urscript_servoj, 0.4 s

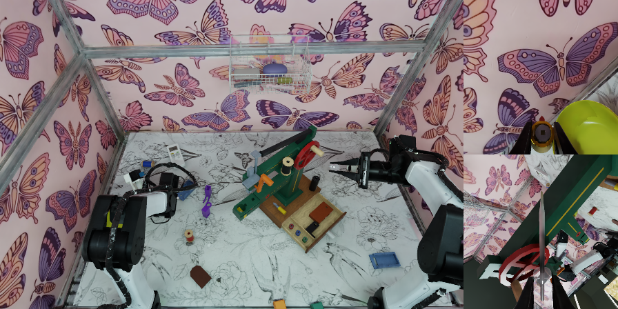R joints -14 96 74 -50 -78 67, 361 -219 249, 29 94 -20, -77 10 -63, 17. L joints -5 104 50 -22 -83 -26, 308 449 127, 10 99 -13, 63 -16 -76, 23. Camera -108 70 880, 64 1 -77, 0 -100 -2
servoj([-0.2448, 1.6810, 1.2895, -0.8754, -1.3585, 1.1730]) # right
rq_move(208) # right
servoj([-0.0816, 1.8160, 0.8654, -0.3757, -1.4445, -0.4480]) # left
rq_move(192) # left

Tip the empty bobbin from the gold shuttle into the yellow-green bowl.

servoj([-0.2264, 1.8462, 1.4571, -1.0374, -1.3663, 1.3479]) # right
rq_move(249) # right
servoj([-0.0845, 1.8157, 0.8664, -0.3734, -1.4387, -0.4475]) # left
rq_move(222) # left
